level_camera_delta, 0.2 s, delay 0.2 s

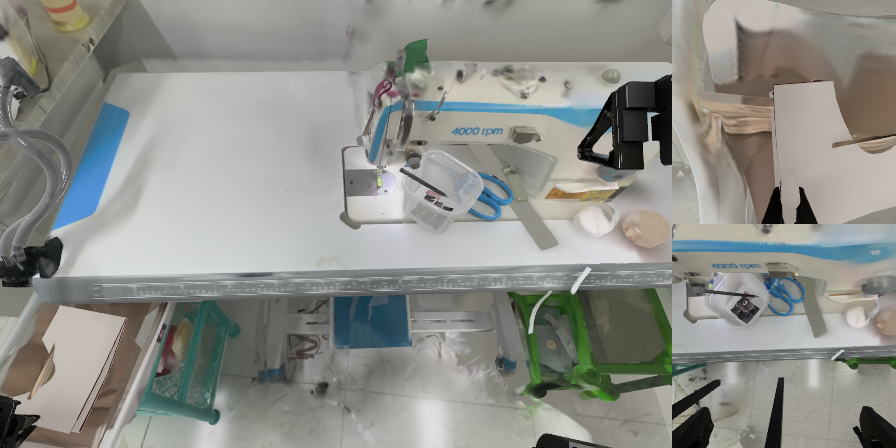R 287 257 236, 0 89 46, 100 0 1, 93. L -474 684 33, 3 97 26, 17 -26 95, 9. Camera 566, 2 86 51, 100 -2 0

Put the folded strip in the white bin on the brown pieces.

R500500500 L512508497499499497491
